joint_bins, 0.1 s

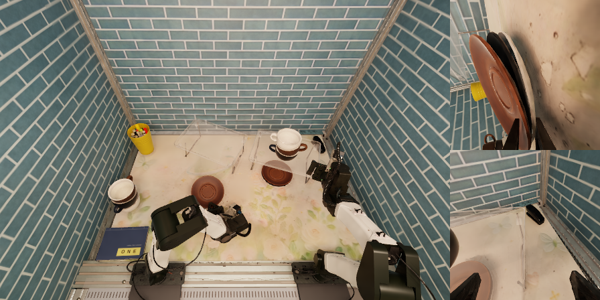R joints -6 67 33 12 10 9, 370 -377 192, 89 -28 -37, -33 -94 -8, 96. L joints -64 111 43 -12 -65 15, 265 114 26, 85 34 -41, -41 -8 -91, 16. Camera -132 57 892, 65 -1 -76, -1 -100 0

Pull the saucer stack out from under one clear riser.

128 128 128 128 128 128 255 119 136 140 102 130 103 36
